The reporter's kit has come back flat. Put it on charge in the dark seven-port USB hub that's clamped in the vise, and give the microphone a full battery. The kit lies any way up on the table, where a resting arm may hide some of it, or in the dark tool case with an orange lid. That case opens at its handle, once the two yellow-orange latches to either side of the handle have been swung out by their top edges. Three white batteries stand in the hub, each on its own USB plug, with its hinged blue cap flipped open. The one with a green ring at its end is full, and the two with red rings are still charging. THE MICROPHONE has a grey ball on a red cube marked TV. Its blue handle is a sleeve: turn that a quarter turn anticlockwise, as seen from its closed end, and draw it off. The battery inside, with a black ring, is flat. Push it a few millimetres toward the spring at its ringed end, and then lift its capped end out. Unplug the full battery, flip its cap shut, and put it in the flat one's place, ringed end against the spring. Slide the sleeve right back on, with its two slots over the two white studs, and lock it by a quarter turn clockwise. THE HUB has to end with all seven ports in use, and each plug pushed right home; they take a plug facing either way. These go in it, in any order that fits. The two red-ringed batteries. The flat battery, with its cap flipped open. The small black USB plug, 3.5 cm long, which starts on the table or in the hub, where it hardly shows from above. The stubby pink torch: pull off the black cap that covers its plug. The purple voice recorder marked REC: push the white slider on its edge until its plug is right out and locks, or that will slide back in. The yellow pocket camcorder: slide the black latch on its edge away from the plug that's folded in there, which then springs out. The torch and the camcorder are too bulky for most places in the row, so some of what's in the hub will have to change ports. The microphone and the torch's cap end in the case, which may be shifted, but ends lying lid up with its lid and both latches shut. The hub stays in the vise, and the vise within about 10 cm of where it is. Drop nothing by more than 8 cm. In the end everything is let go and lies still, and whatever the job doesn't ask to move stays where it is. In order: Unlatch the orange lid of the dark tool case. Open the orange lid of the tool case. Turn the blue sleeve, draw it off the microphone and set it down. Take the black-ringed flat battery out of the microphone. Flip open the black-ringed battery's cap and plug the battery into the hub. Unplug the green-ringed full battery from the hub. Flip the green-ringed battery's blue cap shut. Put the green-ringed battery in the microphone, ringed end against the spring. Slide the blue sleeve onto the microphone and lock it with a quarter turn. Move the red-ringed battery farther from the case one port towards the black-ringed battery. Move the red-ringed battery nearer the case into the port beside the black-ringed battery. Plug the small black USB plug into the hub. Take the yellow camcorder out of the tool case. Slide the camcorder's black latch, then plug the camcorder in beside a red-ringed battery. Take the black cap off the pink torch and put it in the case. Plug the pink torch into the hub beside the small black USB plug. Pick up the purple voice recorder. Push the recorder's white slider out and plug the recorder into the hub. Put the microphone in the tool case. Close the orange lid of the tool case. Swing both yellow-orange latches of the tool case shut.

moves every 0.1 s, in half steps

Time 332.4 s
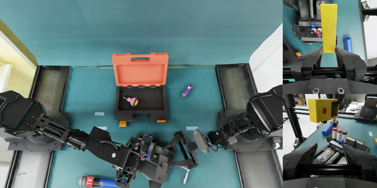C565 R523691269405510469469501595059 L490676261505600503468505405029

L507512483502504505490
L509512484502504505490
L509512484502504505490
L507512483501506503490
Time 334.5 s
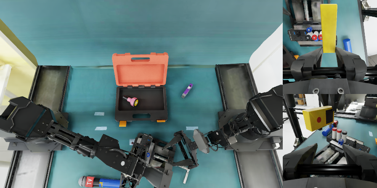C565 R523691269405510469469501595059 L492680258501600505465505407029

L497528501
L497530503
L497530503
L497528503
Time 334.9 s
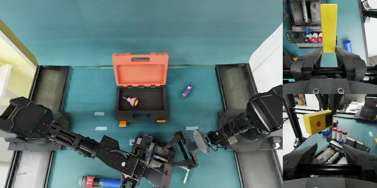C565 R523691269405510469469501595059 L492684257502600504464505407029

L496526505
L494524504
L494524504
L494522504
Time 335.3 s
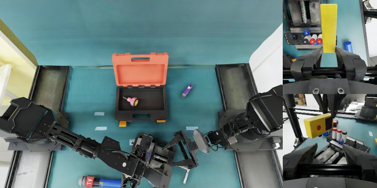C565 R523691269405510469469501595059 L492687257502600504464505407029

L494520504
L494516504
L494514504
L496510505
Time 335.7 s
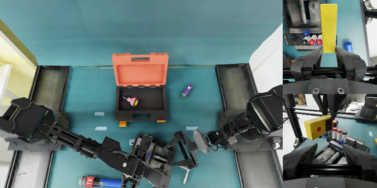C565 R523691269405510469469501595059 L492688257502600504464505407029

L496510505
L496506505
L499502504
L499502504
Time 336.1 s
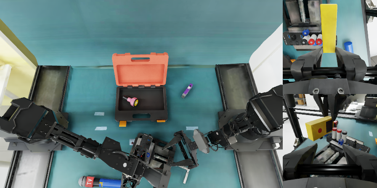C565 R523691269405510469469501595059 L492689257501600505464505407029

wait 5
L499498502
L501502503
L501502503
L501504503
L501504503
L501506503
